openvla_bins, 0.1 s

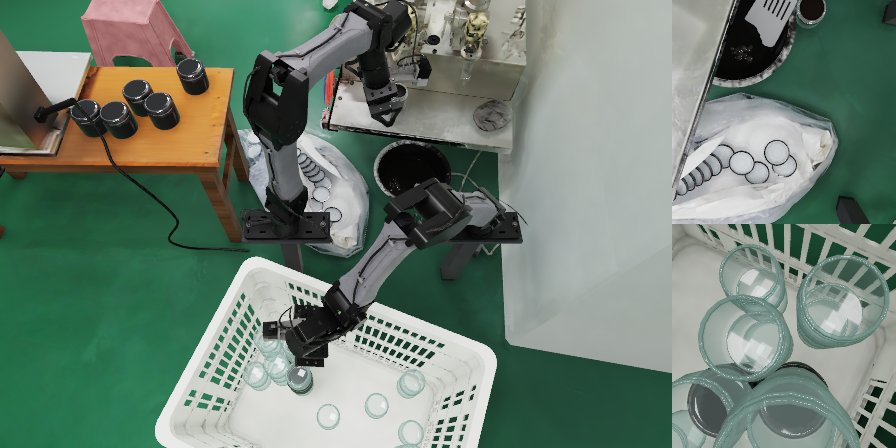R -89 270 1037, -49 42 76, -5 -89 45, 87. L 111 -269 1039, 26 44 86, 18 85 -49, 91. Camera 1302, 0 -46 -89

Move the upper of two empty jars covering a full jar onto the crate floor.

128 128 128 128 128 128 240 140 130 127 129 133 134 255
